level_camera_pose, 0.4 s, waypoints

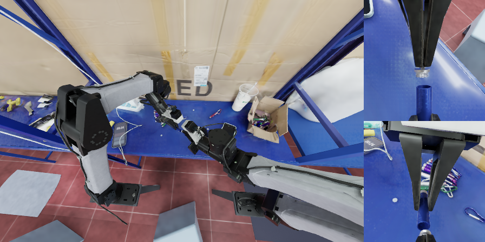R 0 422 197, -70 35 63, 63 -11 77, 3. L -46 438 236, 51 71 -48, -67 -2 -74, 12. Camera 550, -3 85 52, 100 3 0
R500606299430535563563489577003 L489609309551571452433498426012

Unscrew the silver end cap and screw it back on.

R498606300430535562563489577000 L489609309551571452433498426000
